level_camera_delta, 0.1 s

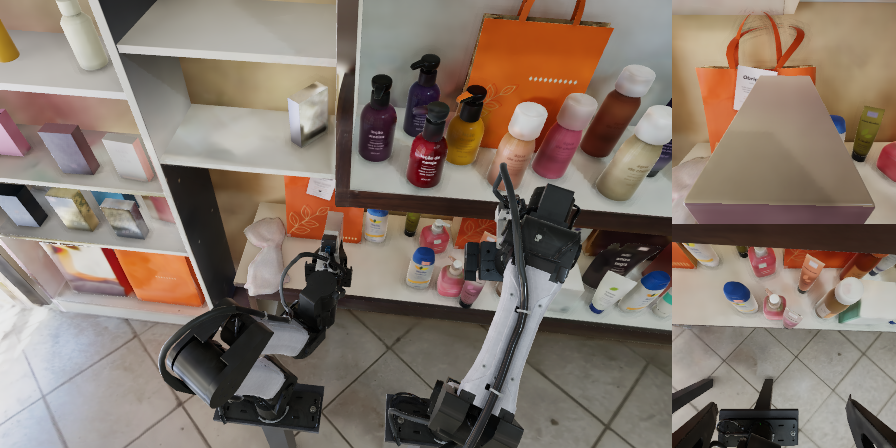R 295 643 448, 8 87 49, 99 -3 -10, 92. L 0 776 604, 13 1 99, 99 0 -13, 30. Camera 955, 1 76 65, 100 -1 0

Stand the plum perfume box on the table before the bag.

R500500500 L521545518494483501495
